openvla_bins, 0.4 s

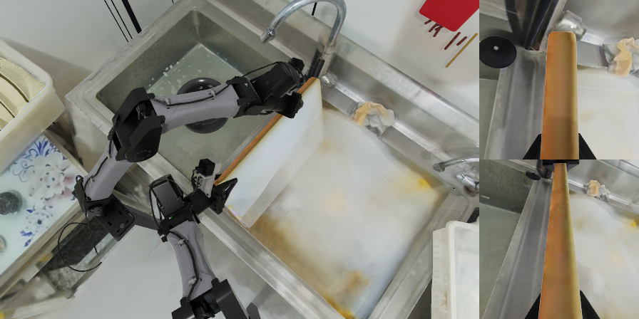R -26 55 766, 71 -47 53, 71 47 -53, 25. L 167 -167 823, 64 -9 76, 71 45 -54, 25. Camera 901, 0 -32 -95

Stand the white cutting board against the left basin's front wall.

128 129 130 127 128 129 0 129 128 127 128 128 128 0
